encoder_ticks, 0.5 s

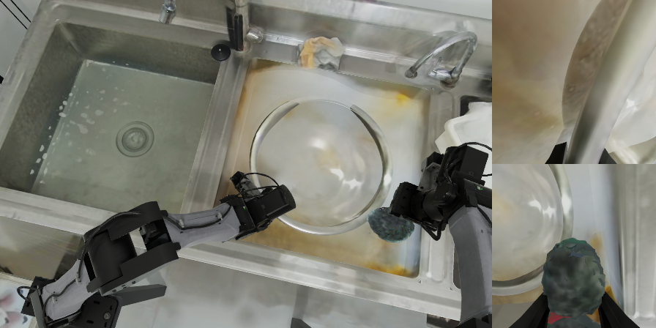R joints -10 104 77 -54 -1 1, 363 -366 144, 16 0 -99, -18 -98 -3, 49. L joints -52 136 83 -9 -8 -104, 338 -85 -5, 40 -28 -87, 69 -53 49, 19. Camera 147 -53 896, 30 7 -95, 22 -98 0
1936,3226,2923,1438,2038,2055,49,1456,3598,2996,1951,1959,866,19

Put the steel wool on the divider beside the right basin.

1759,3146,2869,1440,1999,1731,8,1454,3594,2997,1965,1962,864,0
